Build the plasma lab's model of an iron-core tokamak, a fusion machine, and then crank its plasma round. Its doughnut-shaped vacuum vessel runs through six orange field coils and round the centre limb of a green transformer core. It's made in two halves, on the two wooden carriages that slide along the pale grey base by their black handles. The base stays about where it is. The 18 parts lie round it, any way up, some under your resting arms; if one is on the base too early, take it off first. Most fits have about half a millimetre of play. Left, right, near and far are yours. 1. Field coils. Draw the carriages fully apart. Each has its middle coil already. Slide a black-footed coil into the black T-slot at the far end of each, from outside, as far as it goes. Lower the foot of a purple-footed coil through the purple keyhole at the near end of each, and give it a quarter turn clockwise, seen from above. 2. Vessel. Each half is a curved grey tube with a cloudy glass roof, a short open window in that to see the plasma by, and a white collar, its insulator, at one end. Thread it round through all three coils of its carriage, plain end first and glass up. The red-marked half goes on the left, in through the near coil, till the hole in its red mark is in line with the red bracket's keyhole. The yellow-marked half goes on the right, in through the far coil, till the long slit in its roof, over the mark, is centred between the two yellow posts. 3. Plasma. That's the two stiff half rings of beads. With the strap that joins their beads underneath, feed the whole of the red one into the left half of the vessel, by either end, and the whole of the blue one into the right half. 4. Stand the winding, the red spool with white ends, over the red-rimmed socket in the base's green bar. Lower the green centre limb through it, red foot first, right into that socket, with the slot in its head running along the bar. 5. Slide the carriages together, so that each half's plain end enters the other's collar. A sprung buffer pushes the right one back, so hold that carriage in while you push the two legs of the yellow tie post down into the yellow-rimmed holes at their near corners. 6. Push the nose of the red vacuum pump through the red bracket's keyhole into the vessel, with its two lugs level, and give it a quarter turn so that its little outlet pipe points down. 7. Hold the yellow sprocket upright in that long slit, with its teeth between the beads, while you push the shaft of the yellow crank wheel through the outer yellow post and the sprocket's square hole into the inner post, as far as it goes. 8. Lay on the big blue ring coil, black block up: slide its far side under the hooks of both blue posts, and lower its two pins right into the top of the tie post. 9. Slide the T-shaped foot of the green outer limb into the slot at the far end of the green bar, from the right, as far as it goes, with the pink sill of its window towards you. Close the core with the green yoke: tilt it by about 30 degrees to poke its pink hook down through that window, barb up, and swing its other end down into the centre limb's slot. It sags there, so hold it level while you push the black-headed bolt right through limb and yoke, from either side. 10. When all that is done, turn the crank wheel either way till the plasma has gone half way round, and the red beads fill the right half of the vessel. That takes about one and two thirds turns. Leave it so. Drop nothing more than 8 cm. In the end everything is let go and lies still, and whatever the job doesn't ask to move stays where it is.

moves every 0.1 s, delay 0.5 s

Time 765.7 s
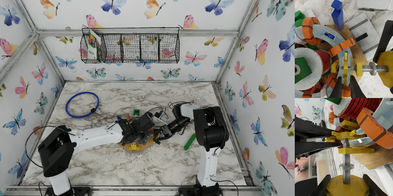C551 R511702342420546462528585545056 L495697348522588543587502451015

R501499500506500496490 L488492488
R502499500506499496490 L489493492
R503500500510499494490 L489494492
R504500500513499491490 L489494492
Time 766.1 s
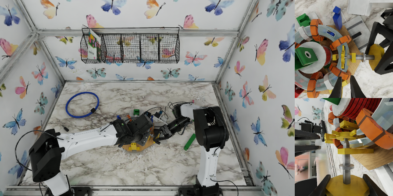C551 R511702342420546463528585545056 L493692344523587544587501451015

R504500500516499489490 L489494490
R504500501519499487490 L491494492
R504501501520500487490 L492496495
R504501502521500486490 L493497496
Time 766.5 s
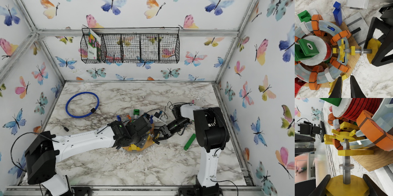C551 R510702342419547464529584547056 L492691342523587544587501451015

R503500502520500487490 L493498497
R503500503518500488490 L493498497
R502500503516500489490 L493497497
R502500502512500492490 L495497498
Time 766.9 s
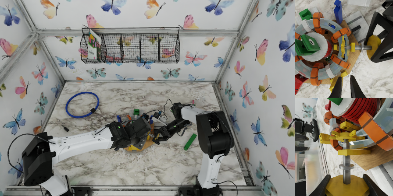C551 R511703343425560473536572560056 L491690340523587544587501451015

R502500502508500495490 L497497499
R502499502505500497490
R502499501504500498490
R502499501504500498490
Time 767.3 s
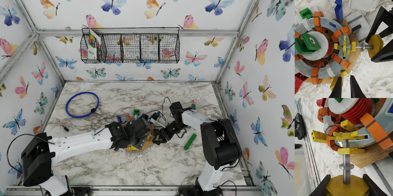C551 R512703343432571484543557570056 L490690340523587543588501452015

R502499501504500498490
R502499501504500498490
R501499501503500498490
R501499501
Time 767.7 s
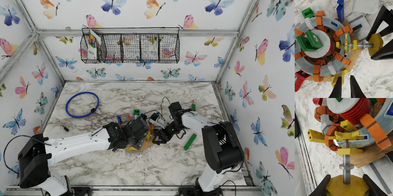C551 R512703343433573486544554572056 L489689339523587544588501452015

hold
hold
hold
hold
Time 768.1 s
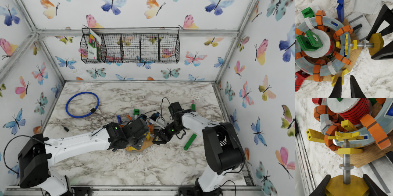C551 R512703343435575488544551574056 L489689339523587544588501452015

R501500501506500497490
R501500502512500493490
R501500504517501491490
R500500505519501490490
R499500505514501493490
R498500505509500495490
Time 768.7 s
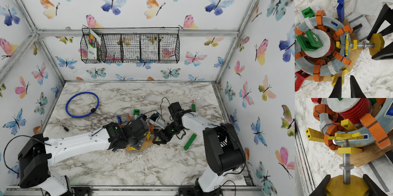C551 R512703343436576489545549575056 L489689339523587544588501452015

R496501505503500499490
R496501504
R495500504499500502490
R495500504498500502490
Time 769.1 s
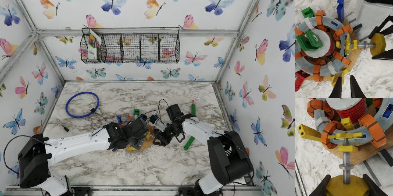C551 R513703343443582502549532581056 L489689339523587544588501452015

R494500505499500502490
R494500505500500501490
R494500505
R494500505
